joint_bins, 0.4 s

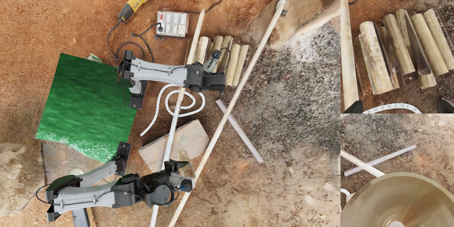R joints 20 70 67 -27 1 2, 364 -92 395, 82 29 -50, 32 -95 -2, 57. L joints 8 96 87 -55 -40 -57, 369 384 326, 25 69 -68, 96 -28 7, 82. Camera 244 98 957, -1 5 -100, 97 24 0

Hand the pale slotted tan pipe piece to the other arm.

128 128 128 128 128 128 47 146 176 185 84 136 109 222
